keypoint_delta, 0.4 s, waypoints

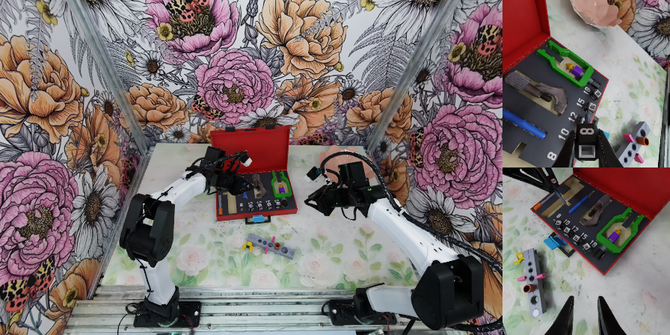R 209 695 448, -57 72 40, 64 9 76, 24. L -3 723 526, 78 59 20, 50 -40 -77, 20. Camera 881, 1 76 65, 100 -1 0

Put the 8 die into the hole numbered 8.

R512473454598558498613550464 L527478477364604511372575472
